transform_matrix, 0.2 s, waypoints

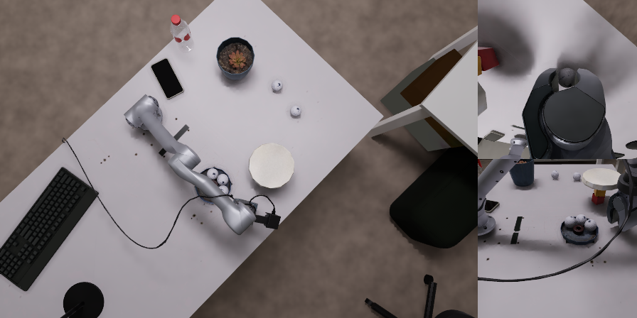R 507 -17 40, 3 7 -100, 47 -88 -5, 42. Camera 424 42 1324, -5 5 -100, 74 68 0
matrix: 0.881 0.472 0.034 0.507 0.469 -0.880 0.073 -0.017 0.065 -0.048 -0.997 0.040; gripper: 0.042

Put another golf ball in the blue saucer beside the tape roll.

matrix: 0.831 0.555 0.025 0.495 0.553 -0.831 0.064 -0.026 0.056 -0.039 -0.998 0.070; gripper: 0.000
